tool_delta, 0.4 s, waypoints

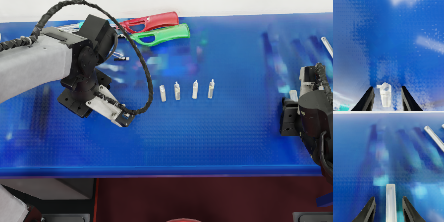R 250 685 305, 0 62 79, 100 0 0, 41. L -206 688 312, -15 98 8, -54 -1 -84, 40. Camera 702, -4 92 39, 100 5 0

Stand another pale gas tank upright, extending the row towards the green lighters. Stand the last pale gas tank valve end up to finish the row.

R492502498499497499499 L500498499501499499501
